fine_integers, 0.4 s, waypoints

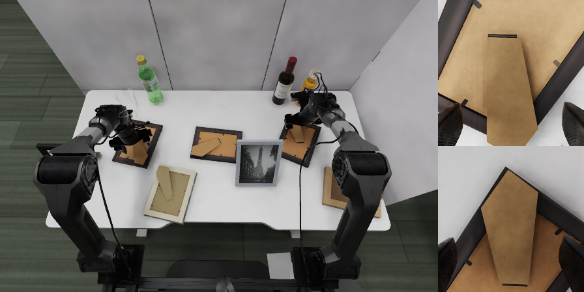R 491 -294 65, 26 3 -97, 18 -98 2, 84. L 382 319 58, 0 0 -100, 36 -93 0, 81. Camera 3 -5 848, 44 2 -90, 3 -100 -1
49107,-29436,6512,-30935,-2897,-4090,8369,38189,31901,5813,-30876,-5697,-12,8107

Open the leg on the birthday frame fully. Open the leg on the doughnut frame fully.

49422,-29611,3503,-30955,-2895,-3846,8470,37794,31809,4174,-30581,-5760,-1548,8206
